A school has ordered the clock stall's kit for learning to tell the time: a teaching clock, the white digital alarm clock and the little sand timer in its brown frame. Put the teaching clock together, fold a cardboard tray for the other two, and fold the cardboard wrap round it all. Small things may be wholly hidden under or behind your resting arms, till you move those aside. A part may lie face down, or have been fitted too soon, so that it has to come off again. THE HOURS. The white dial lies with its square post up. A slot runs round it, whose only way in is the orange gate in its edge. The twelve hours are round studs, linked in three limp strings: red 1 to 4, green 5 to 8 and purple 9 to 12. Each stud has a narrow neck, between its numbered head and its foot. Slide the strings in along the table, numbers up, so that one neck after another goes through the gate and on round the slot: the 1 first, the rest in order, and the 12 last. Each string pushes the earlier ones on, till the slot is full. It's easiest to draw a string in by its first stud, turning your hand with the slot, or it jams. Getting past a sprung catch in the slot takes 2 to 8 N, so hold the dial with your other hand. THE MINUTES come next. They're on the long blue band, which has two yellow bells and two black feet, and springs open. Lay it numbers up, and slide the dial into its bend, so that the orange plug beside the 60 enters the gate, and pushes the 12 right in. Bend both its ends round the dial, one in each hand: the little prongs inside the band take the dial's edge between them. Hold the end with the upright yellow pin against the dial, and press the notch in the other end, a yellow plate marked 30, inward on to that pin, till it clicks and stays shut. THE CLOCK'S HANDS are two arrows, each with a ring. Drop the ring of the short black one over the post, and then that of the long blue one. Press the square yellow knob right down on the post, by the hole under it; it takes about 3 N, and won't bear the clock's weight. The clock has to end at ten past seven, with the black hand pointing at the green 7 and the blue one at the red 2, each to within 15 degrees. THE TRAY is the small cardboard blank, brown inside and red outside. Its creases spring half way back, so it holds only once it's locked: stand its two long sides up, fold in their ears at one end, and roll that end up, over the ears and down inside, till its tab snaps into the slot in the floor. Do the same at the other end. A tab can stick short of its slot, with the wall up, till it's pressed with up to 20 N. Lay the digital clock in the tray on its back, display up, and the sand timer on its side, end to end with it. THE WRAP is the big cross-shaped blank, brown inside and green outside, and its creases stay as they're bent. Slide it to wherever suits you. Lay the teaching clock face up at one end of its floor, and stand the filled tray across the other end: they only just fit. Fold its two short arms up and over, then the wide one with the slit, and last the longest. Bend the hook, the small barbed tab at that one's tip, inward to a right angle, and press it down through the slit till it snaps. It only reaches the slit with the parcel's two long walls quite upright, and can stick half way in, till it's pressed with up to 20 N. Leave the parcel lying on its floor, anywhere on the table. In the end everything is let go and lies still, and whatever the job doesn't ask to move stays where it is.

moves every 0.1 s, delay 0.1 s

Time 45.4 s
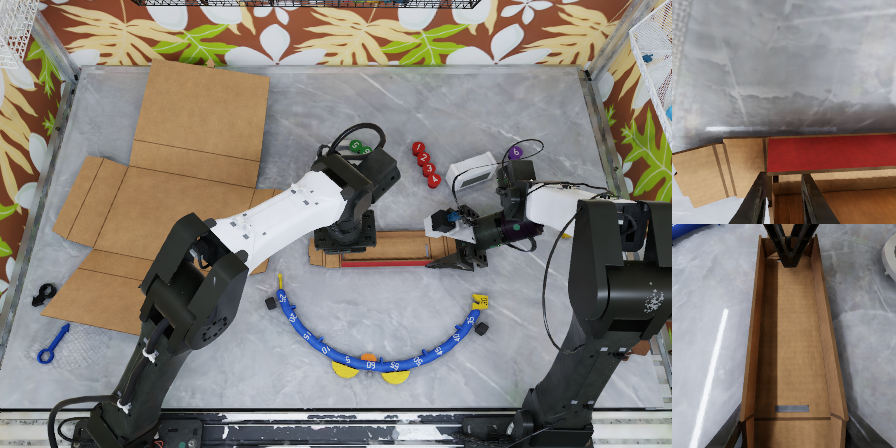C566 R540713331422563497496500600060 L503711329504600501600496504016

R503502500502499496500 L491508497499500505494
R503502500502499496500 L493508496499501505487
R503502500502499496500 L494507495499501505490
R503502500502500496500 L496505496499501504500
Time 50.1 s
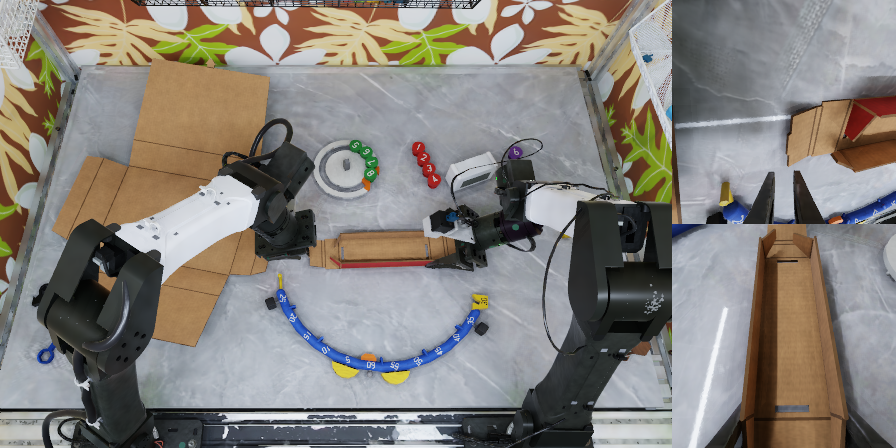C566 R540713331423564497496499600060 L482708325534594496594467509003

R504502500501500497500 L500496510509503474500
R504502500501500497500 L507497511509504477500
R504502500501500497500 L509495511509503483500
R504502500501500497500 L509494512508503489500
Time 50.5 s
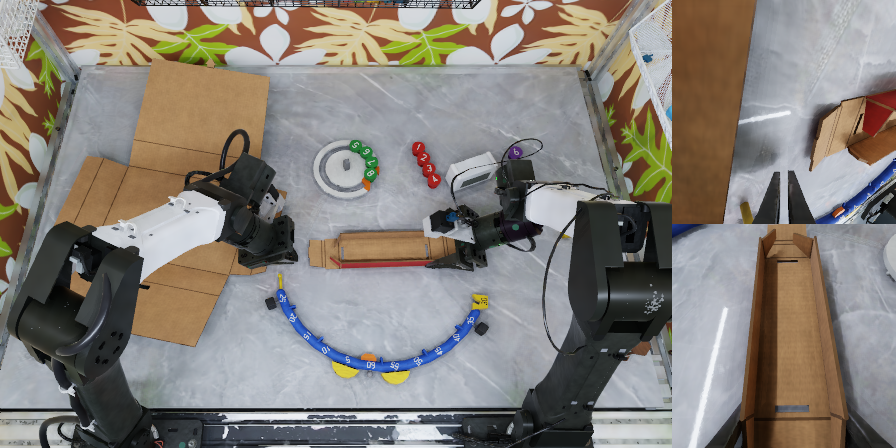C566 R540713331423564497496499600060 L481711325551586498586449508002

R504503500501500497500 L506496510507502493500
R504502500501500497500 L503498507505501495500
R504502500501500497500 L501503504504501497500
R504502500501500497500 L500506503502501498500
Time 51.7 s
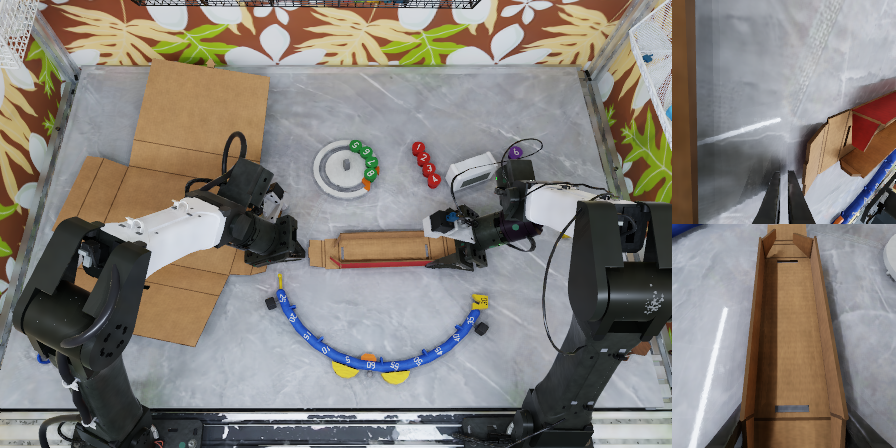C566 R540713331423564497496499600060 L483713327557582502582443504002

R504502500501500497500 L497498501
R504502500501500497500 L497498501
R504502500501500497500 L497498501
R504502500501500497500 L497498500
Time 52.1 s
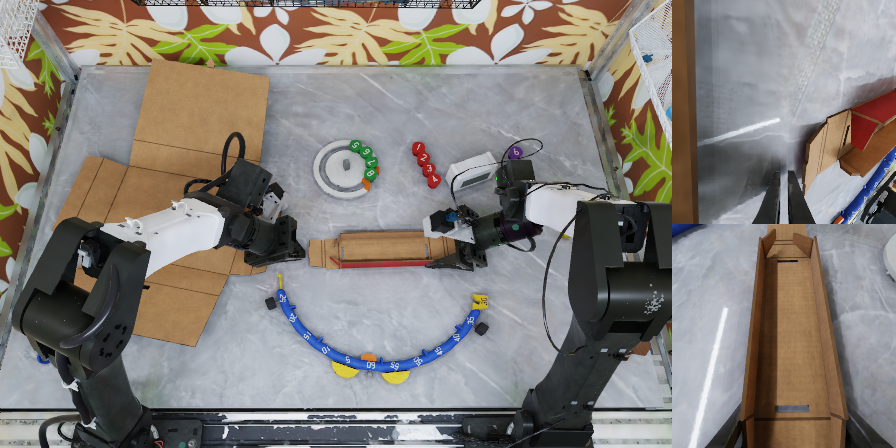C566 R540713331423564497496499600060 L483713327557582502582442503002

R504503500501500497500 L497498500
R504502500501500497500 L498498501500500501505
R504502500501500497500 L499498501
R504502500501500497500 L500498501
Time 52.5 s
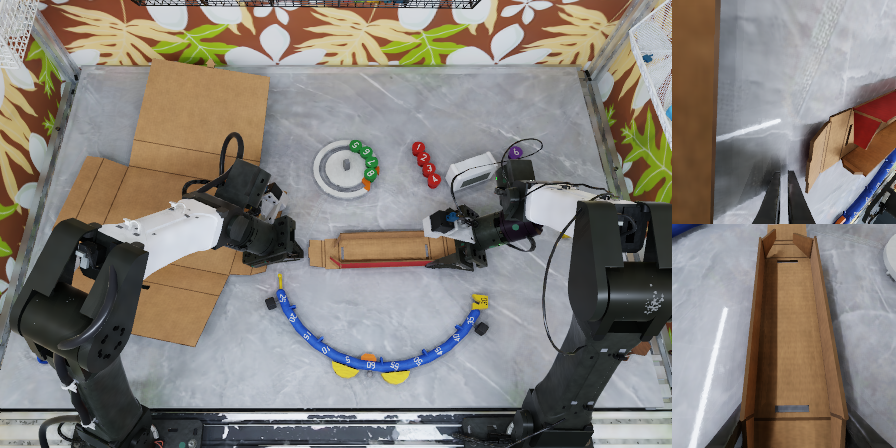C566 R540713331423564497496499600060 L482713327557582502582443503002

R504502500501500497500 L501498501
R504502500501500497500 L501498501
R504502500501500497500 L501498501
R504502500501500497500 L501498502
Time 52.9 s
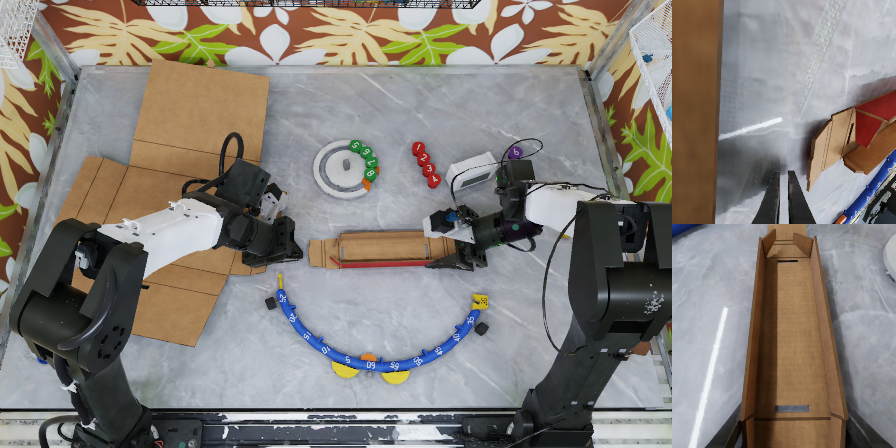C566 R540713331423564497496499600060 L482713327556583502583444503002

R504502500501500497500 L502498502
R504502500501500497500 L502498502
R504502500501500497500 L502492503
R504502500501500497500 L501486502
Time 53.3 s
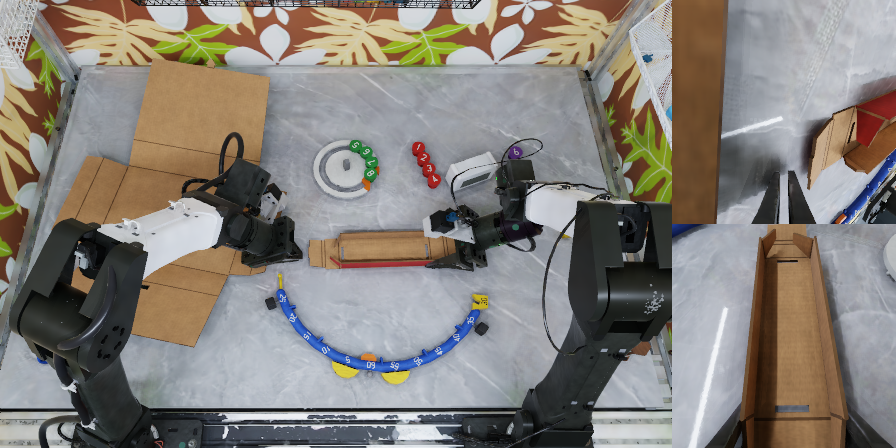C566 R540713331423564497496499600060 L482713327556583501583444504002

R504502500501500497500 L503482501
R504502500501500497500 L504479498
R504502500501500497500 L515484494501500504500
R504502500501500497500 L526491489500500509500
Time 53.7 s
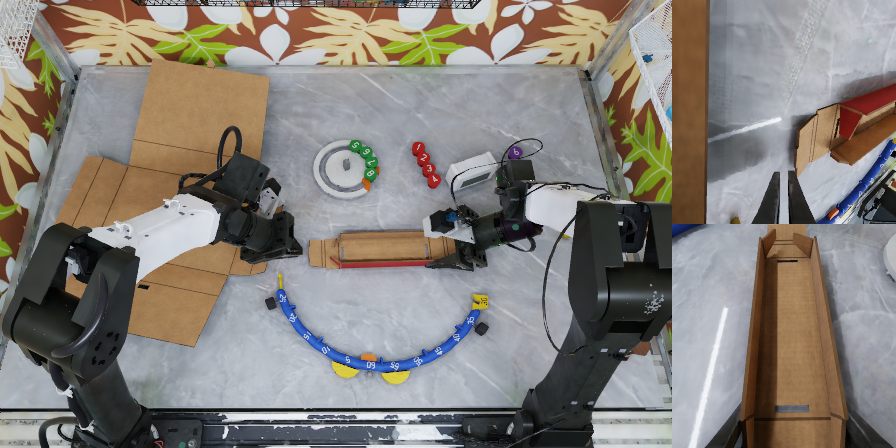C566 R540713331423564497496499600060 L482708328555583503583445503002

R504503500501500497500 L532500488499499514500
R504502500501500497500 L531508489498498516500
R504502501501500497500 L519517495497496513500
R504502500501500497500 L509524497496495509500
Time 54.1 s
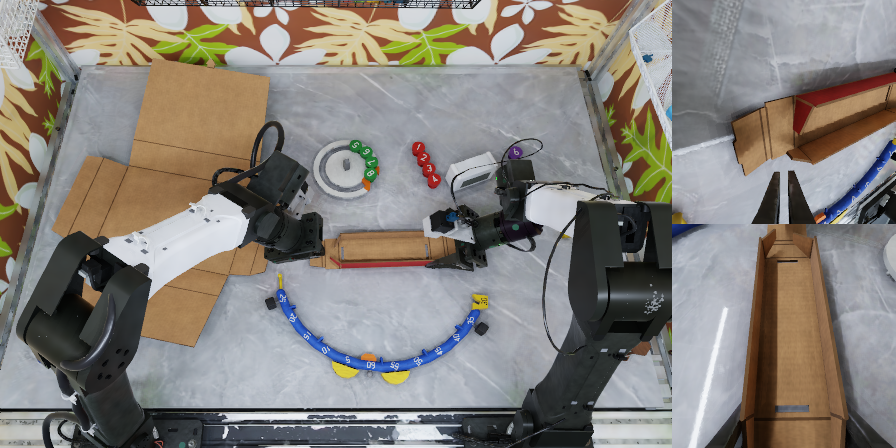C566 R540713331423564497496499600060 L495705325546588504589454498002

R504502500501500497500 L503523499496496506500
R504502500501500497500 L507516502497497504500
R504502500501500497500 L511511504498498502500
R504503500 L512509504498498502500
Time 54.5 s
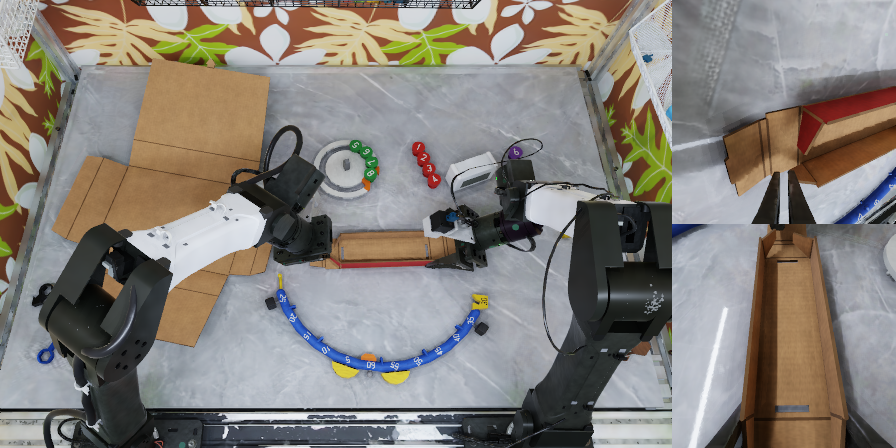C566 R540713331423564497496499600060 L495709327542591504591458502002

R504502500501500497500 L512509500
R504502500501500497500 L513509498
R504502500501500497500 L511509496
R504502500501500497500 L509509496
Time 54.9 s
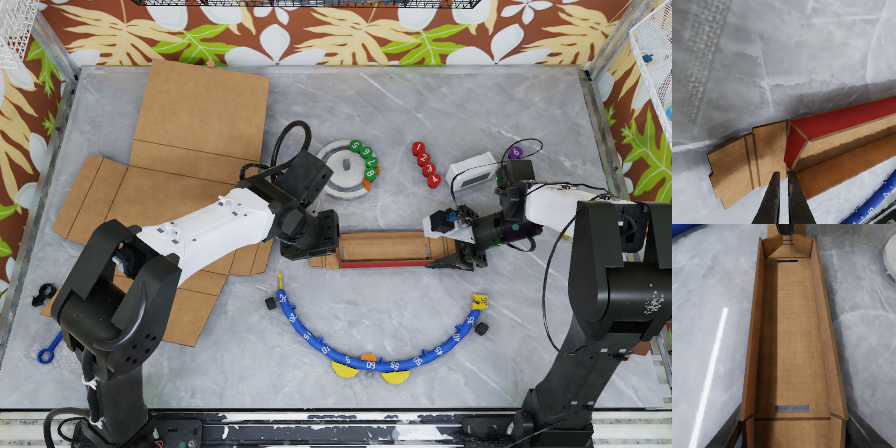C566 R540713331423564497496499600060 L498709328542591504591458503002

R504502500501500497500 L506510496
R504502500501500497500 L505510496
R504502500501500497500 L498509495
R504502500501500497500 L491508495
R504502500501500497500 L484504496
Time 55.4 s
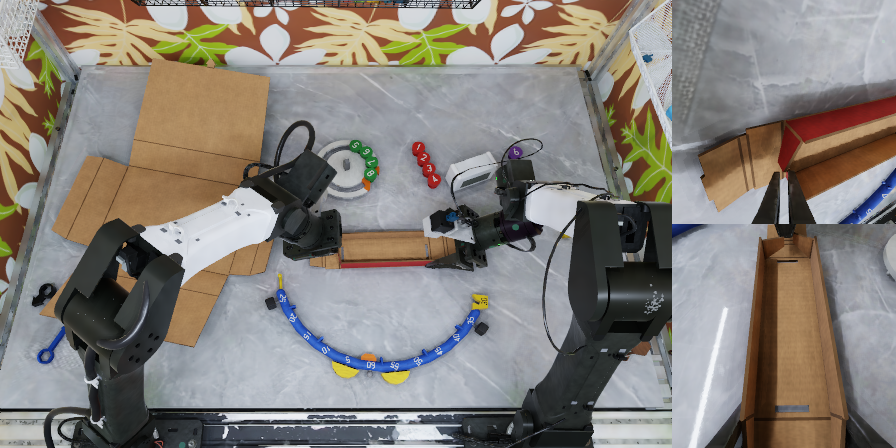C566 R540713331423564497496499600060 L498709328541591504591458503002

R504502500501500497500 L479500495
R504502500501500497500 L473493498499501495500
R504502500501500497500 L470486499500501489500
R504502500501500497500 L471487498501502485500
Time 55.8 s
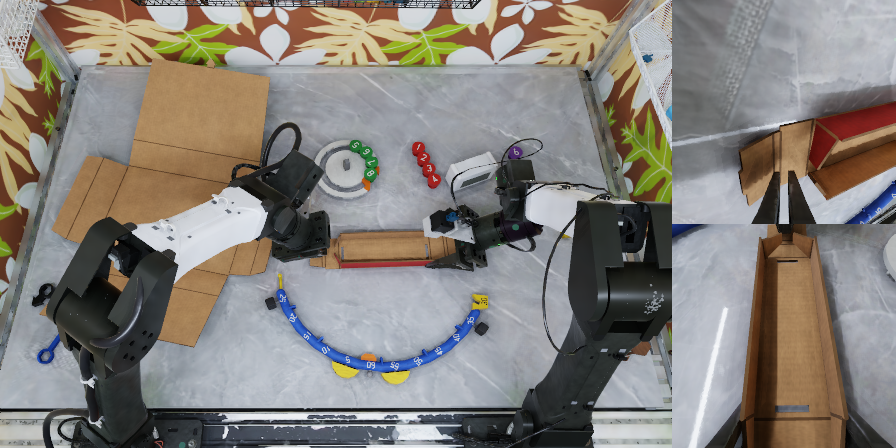C566 R540713331423564497496499600060 L490710327542591502591458506002

R504502500501500497500 L477490500502503484500
R504502500501500497500 L485494499503504485500
R504502500501500497500 L495495499503505488500
R504502500501500497500 L502498498504505491500
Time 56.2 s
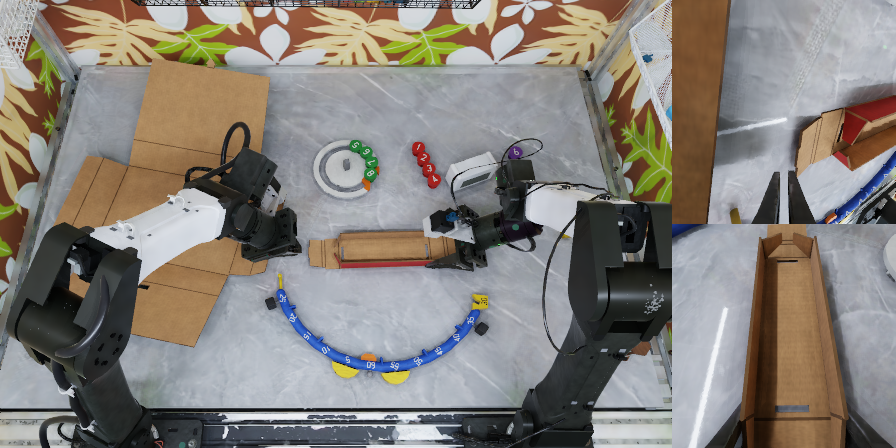C566 R540713331423564497496499600060 L481709328552586501585449508002

R504502500501500497500 L506500500504504493500
R504502500501500497500 L505504499503503494500
R504502500501500497500 L503504499502502495500
R504502500501500497500 L503506499502502496500
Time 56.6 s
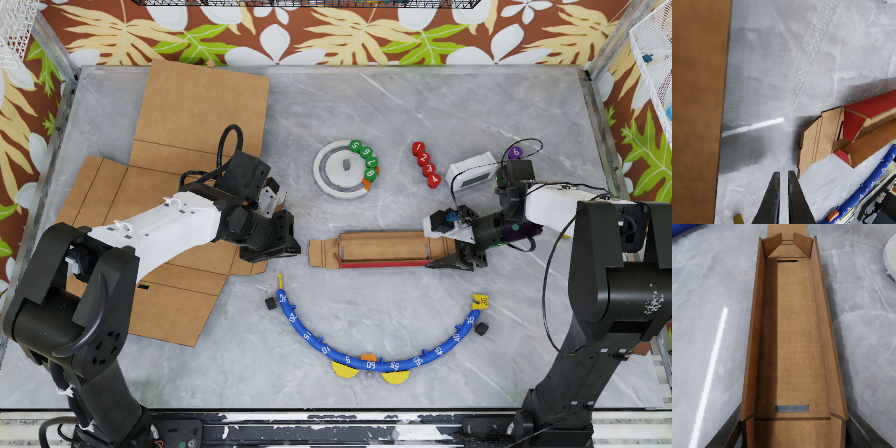C566 R540713331423564497496499600060 L482710328554584502584446505002

R504502500501500497500 L504509498501502497500
R504502500501500497500 L504511498501502497500
R504502500501500497500 L504512497
R504502500501500497500 L503512496
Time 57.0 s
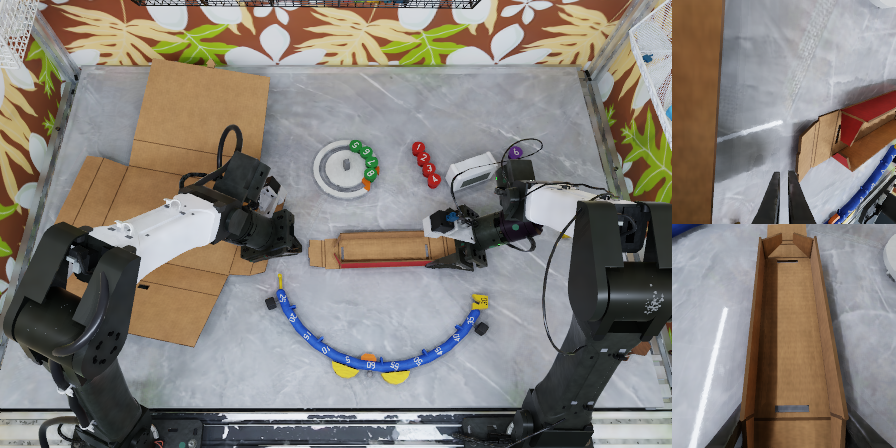C566 R540713331423564497496499600060 L482711329555583504583445504002

R504502500501500497500 L503509495
R504502500501500497500 L503507495
R504502500501500497500 L503507495
R504502500501500497500 L503507494
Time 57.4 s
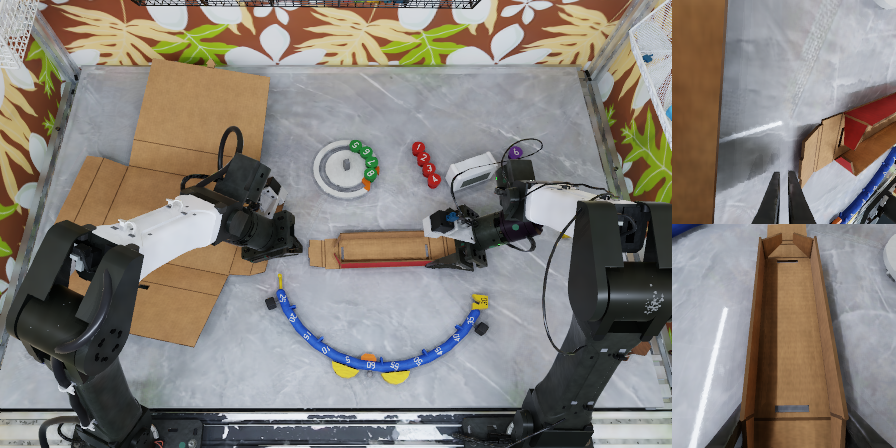C566 R540713331423564497496499600060 L482711329556583504583444504002

R504502500501500497500 L502506495
R504502500501500497500 L501504497
R504502500501500497500
R504502500501500497500
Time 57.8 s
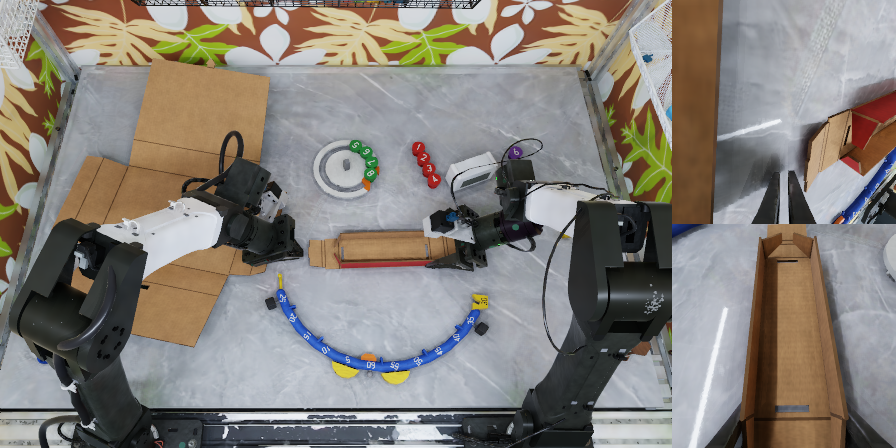C566 R540713331423564497496499600060 L482713328557582503582443503002

R504502500501500497500
R504502500501500497500
R504502500501500497500
R504502500501500497500
R504502500501500497500 L503502499
R504502500501500497500 L506503499
R504503500501500497500 L507503500
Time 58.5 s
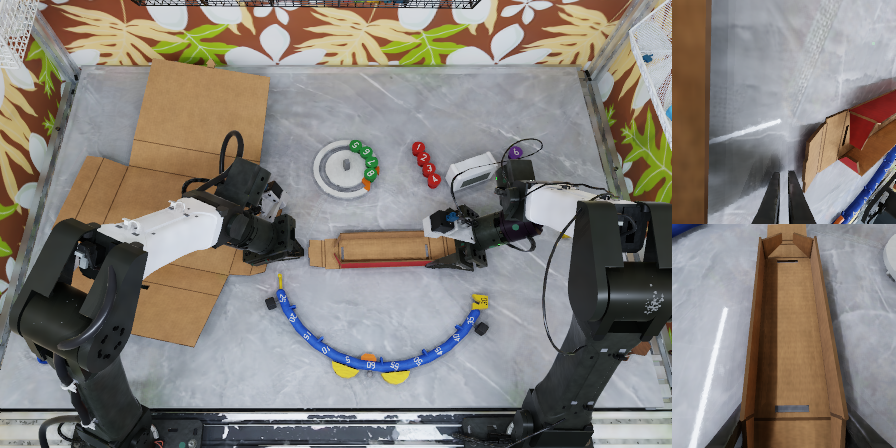C566 R540713331423564497496499600060 L483713328557582503582443503002

R504502500501500497500 L508501501
R504502500501500497500 L508499501
R504502500501500497500 L508497502
R504502500501500497500 L509493503
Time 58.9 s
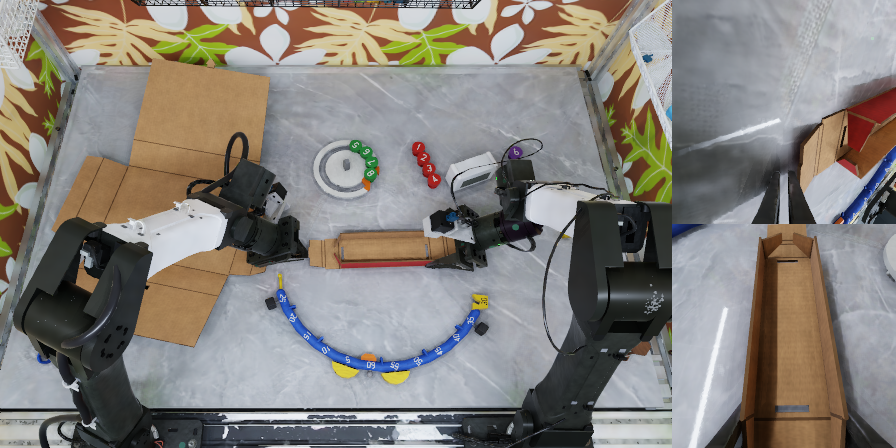C566 R540713331423564497496499600060 L485713327558582502582442502002

R504502500501500497500 L511490504499498502500
R504502500501500497500 L511488505500497501508
R504502500501500497500 L511488505500497500508
R504502500501500497500 L510490504500497496516
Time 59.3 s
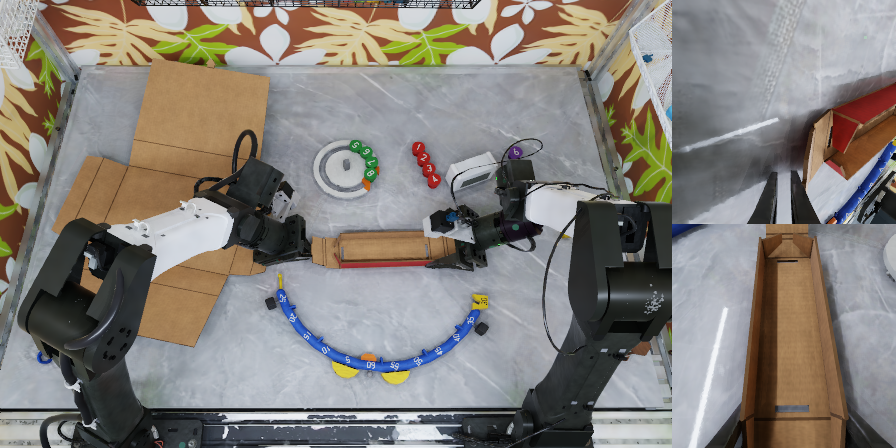C566 R540713331423564497496499600060 L488712327558582501582442502012

R504502500501500497500 L511489505500497492513
R504502500501500497500 L514488506501498488515
R504502500501500497500 L516489505501499486508
R504502500501500497500 L518489504501499487506
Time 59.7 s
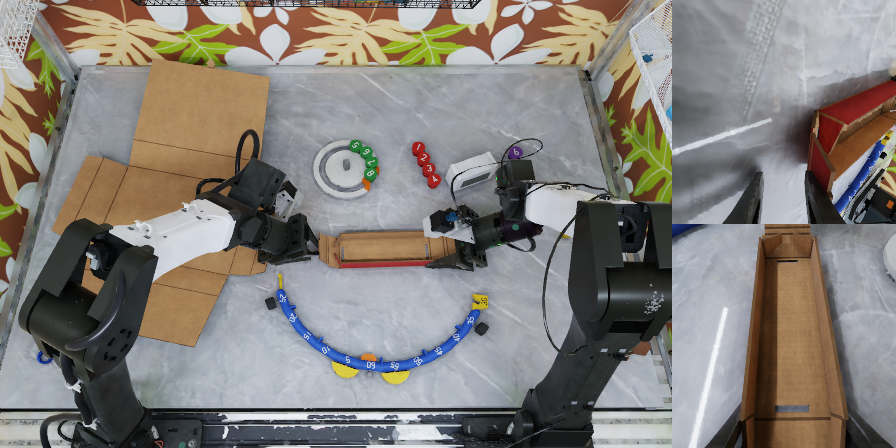C566 R540713331423564497496499600060 L491711327563577502577437503029

R504502500501500497500 L520488505501499488500
R504502500501500497500 L522489505501499491500
R504502500501500497500 L523490506501499493500
R504502500501500497500 L523492505501499495500
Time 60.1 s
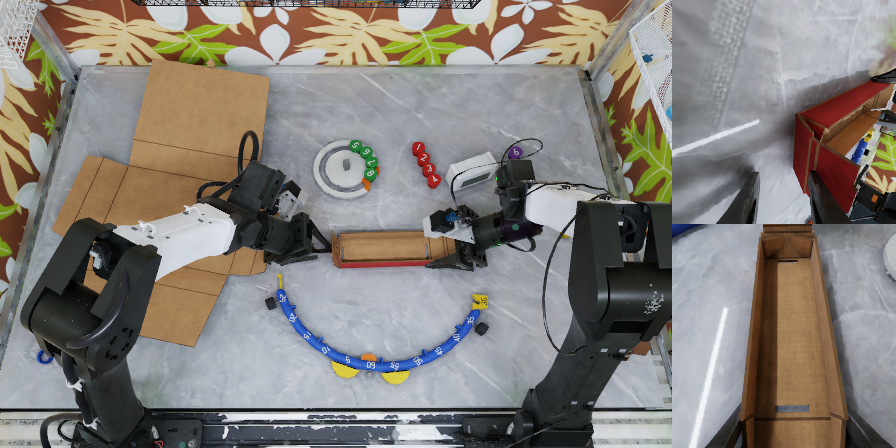C566 R540713331423564497496499600060 L495710327569573502573431503031

R504502500501500497500 L523493505501499496500
R504502500501500497500 L521493507501499500500
R504502500501500497500 L520494507502499505500
R503502500502499497500 L520495507502500512495
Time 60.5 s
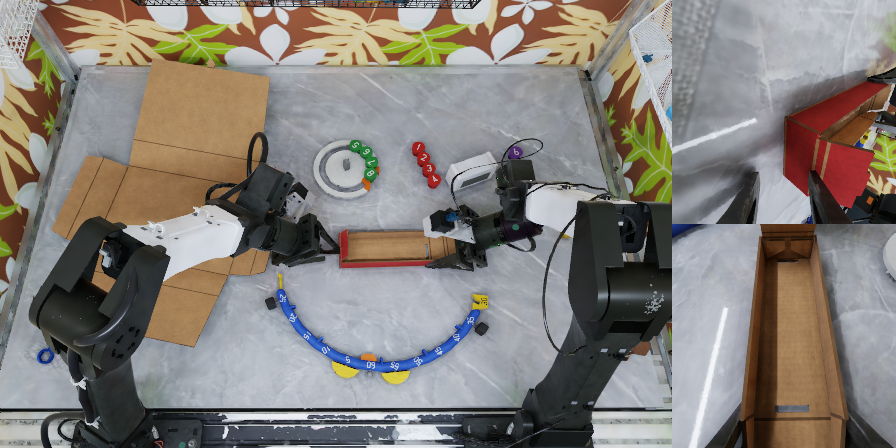C566 R540713331423564497496500600060 L497710327568574501573432506031

R502502500502499498500 L519496506503500518495
R501502499 L518498504502500522500
R499502498502498498500 L516501503503501524500
R498502498501498499500 L515503502502501523500
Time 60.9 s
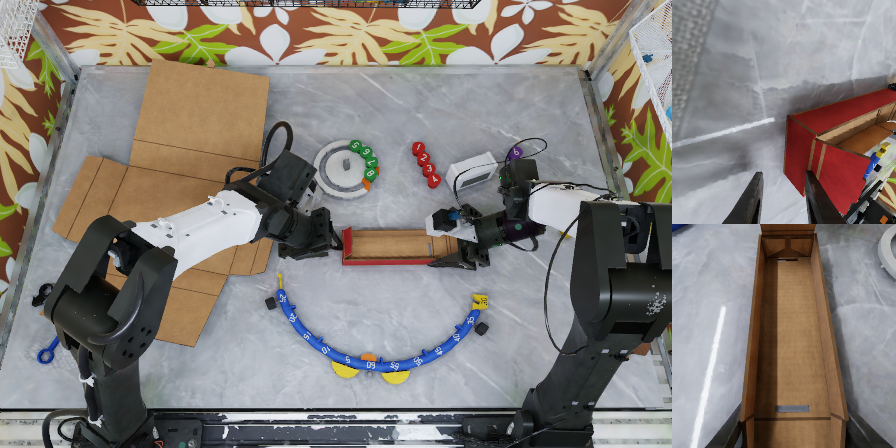C566 R541713332424565499498500600060 L498709329550587500587451506026

R498502498501497499500 L515505501502501522500
R498502498501497499500 L515506501502501522500
R498502498502497499500 L515508501502500521500
R497502498502497499500 L515510500503500519500
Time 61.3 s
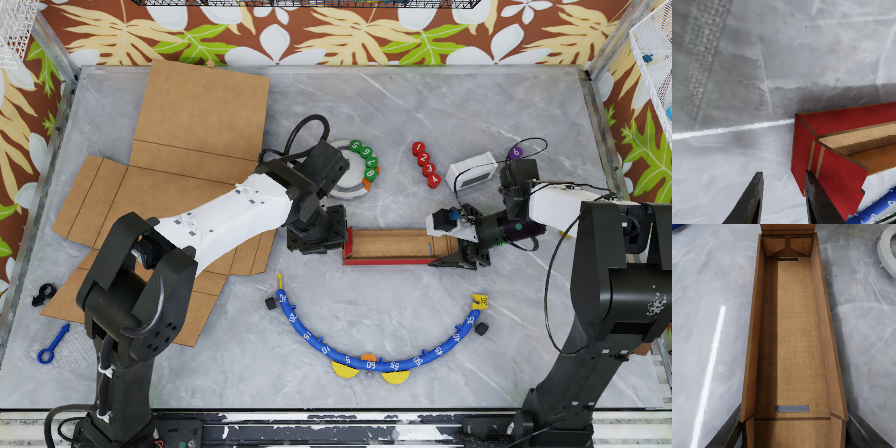C566 R541713332424565499498499600060 L498708329522597499597478505025

R497502498502497499500 L515512500503500516500
R497502498502497499500 L516515500502500514500
R497502498502497499500 L516517500501499514500
R497502498501497499500 L517515500501499510496
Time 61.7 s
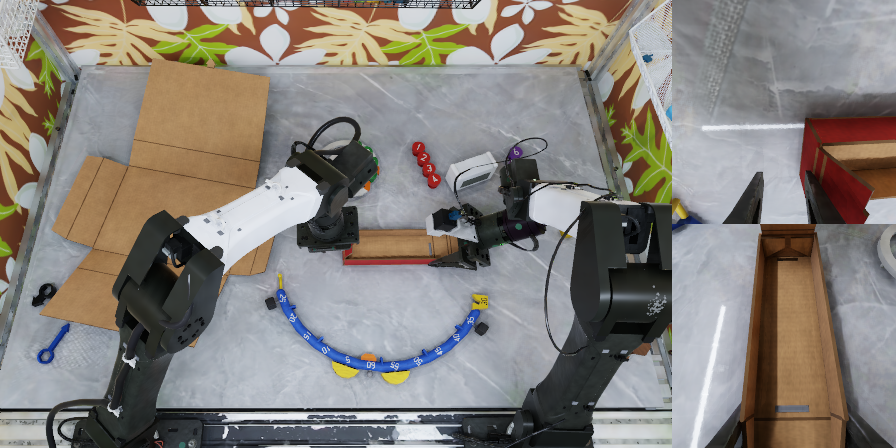C566 R541713332424565499498499600060 L497712329503600498600497504025

R497502497 L519505500503499506500
R497502498 L521500500504499501500
R497502498502498499500 L520500500503499498500
R497502499502498499500 L519501500502499496494
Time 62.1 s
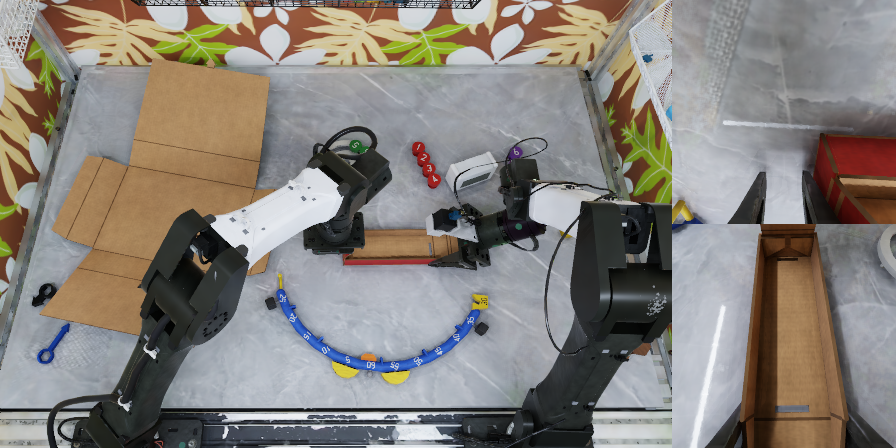C566 R541713332424565499498499600060 L496713329494600498600506504021

R497502498502498499500 L518501500502499495494
R497502497 L516501500502499495491
R497502498 L513500499502499496494
R497502498 L511500499502499496487
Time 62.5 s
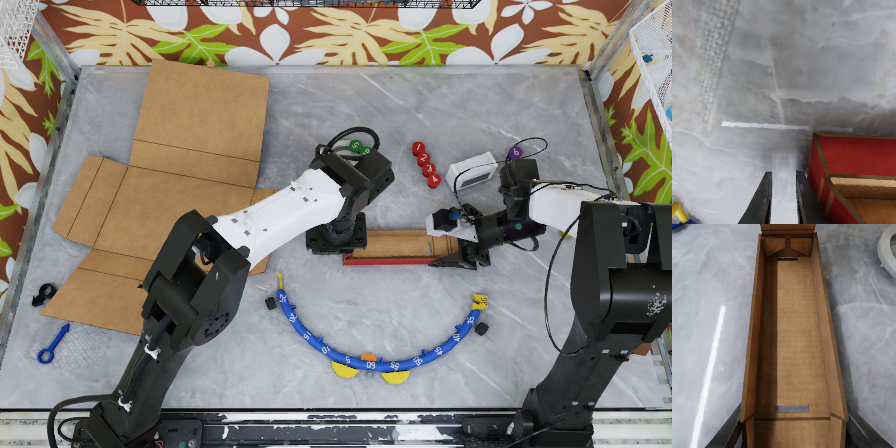C566 R541713332424565499498499600060 L498714329496600499600504503006

R497502498 L510499499501499497490
R497502498 L507498499
R498502498 L506497500
R498502497 L506497500
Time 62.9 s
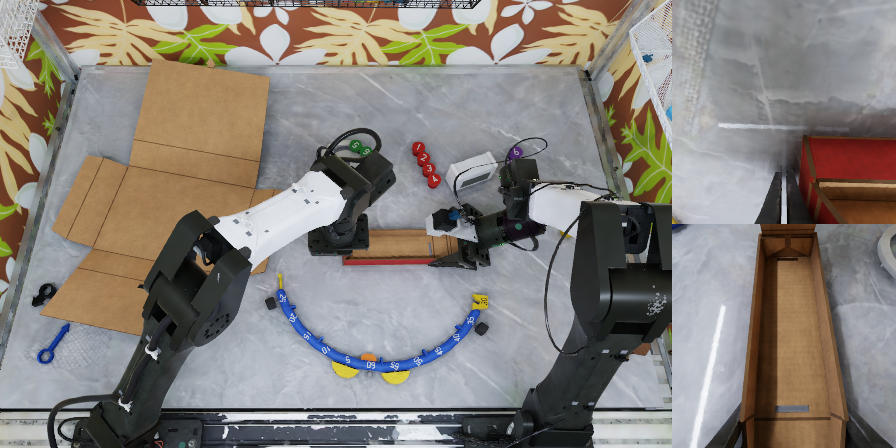C566 R541713332424565499498499600060 L499714329497600499600503503000

R498502497 L506496500
R497502497 L506497500
R498502498 L505497500
R498502498 L505497500
R497502498 L505497500
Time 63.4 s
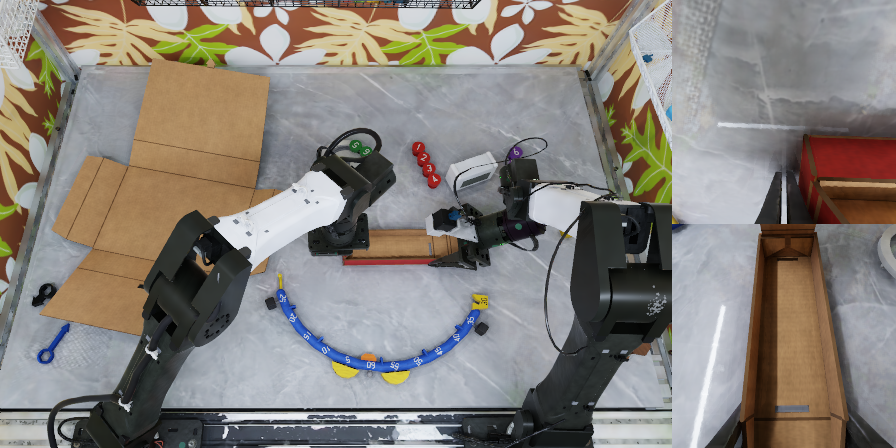C566 R541713332424565499498499600060 L499714329497600499600503504000

R498502498 L505498500
R498502498 L505498501
R498502497 L504499501
R498502497 L504499501
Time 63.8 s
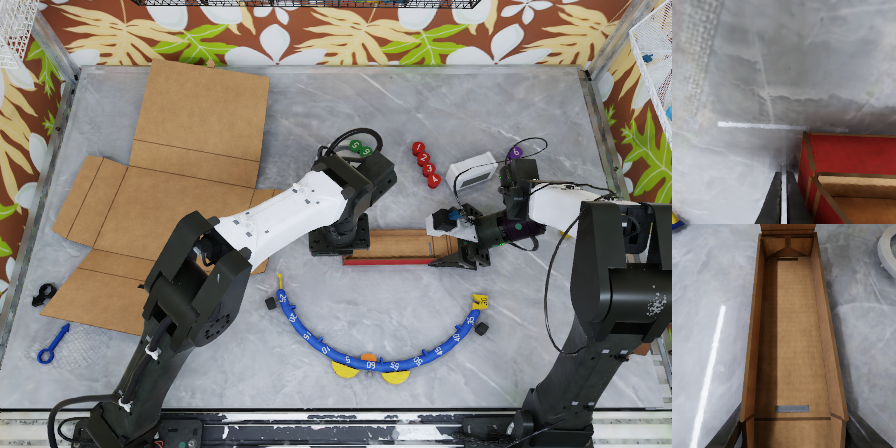C566 R541713332424565499498499600060 L499713329497600499600503504000

R498502498 L504500501
R498502498 L504500501
R497502497 L504500501
R498502498 L504500501
R498502498 L504500501
R498502497 L504500501
R498502498 L504500501
R498502497 L503500501
R497502497 L503500501
R497502497 L503500501
R498504498501498498500 L494499504501501497500
R499505499501499496500 L486498506501502495500
R500506500501500495500 L477496505501502491500
R500506501501500494500 L471493505501501490500
R500507501501500494500 L470491504500501493500
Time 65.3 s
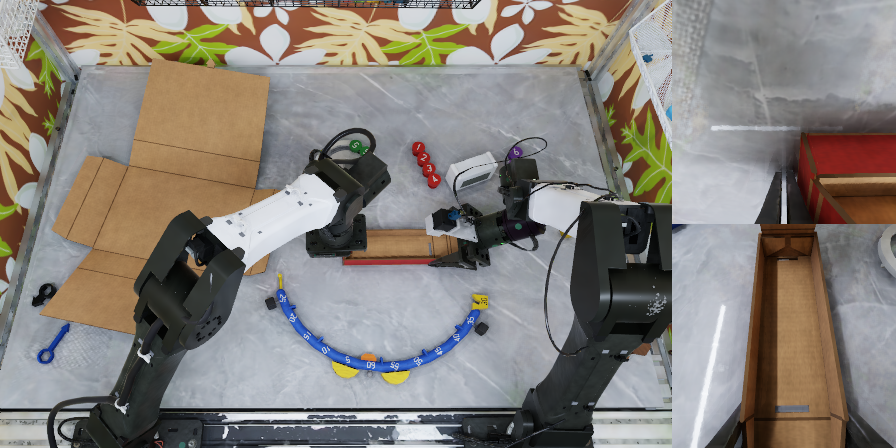C566 R541713332425566499498500600060 L499714328507600501600493502000

R501507501501500495500 L468487503500500494500
R503507500501500495500 L466485502499500496500
R503506500501500495500 L464485500499500497500
R503506500501500495500 L465485500499500498500
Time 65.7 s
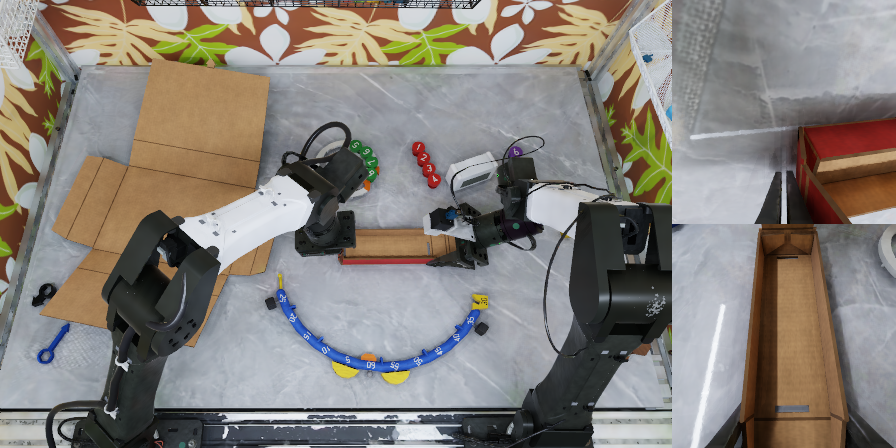C566 R541713332425566499498500600060 L498711330521598502598479501000

R503506500501500495500 L467487498498499500500
R503507500501500495500 L468489496497499501500
R503507500501500495500 L469489495497499501500
R503506500501500495500 L470490495498499501500
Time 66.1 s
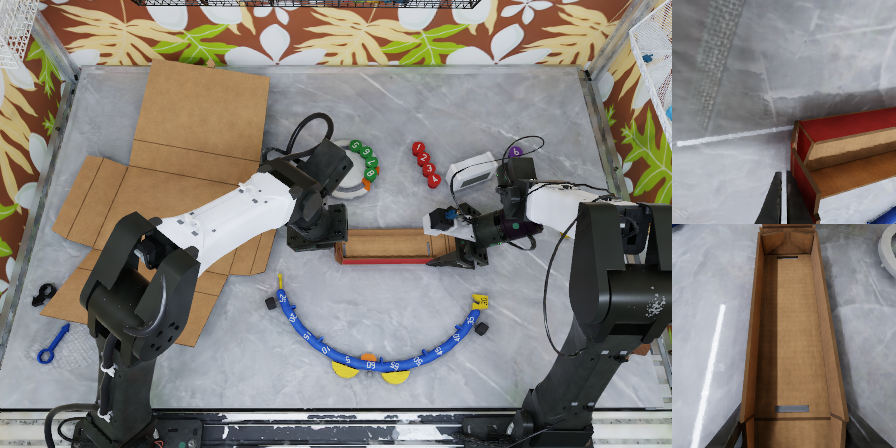C566 R540713332425566499498500600060 L497708330528596502596472501000

R503506500501500495500 L471492495498499503500
R503506500501500495500 L471494496498499505500
R503506500501500495500 L471497495497499506500
R503507500501500495500 L470498495497498507500
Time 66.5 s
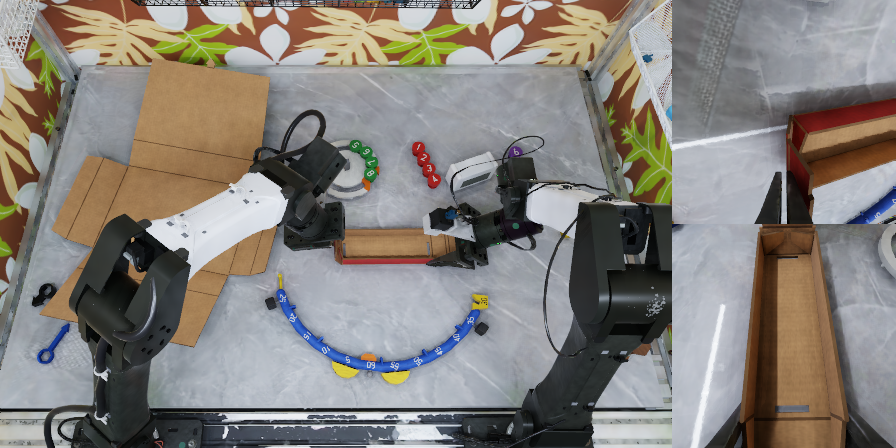C566 R540713332425566499498500600060 L497706330532595502595468500000

R503507500501500495500 L470498495497498507500
R503506500501500495500 L470498495497498507500
R503506500501500495500 L473499495497498507500
R504506500501500496500 L478501494497499507500
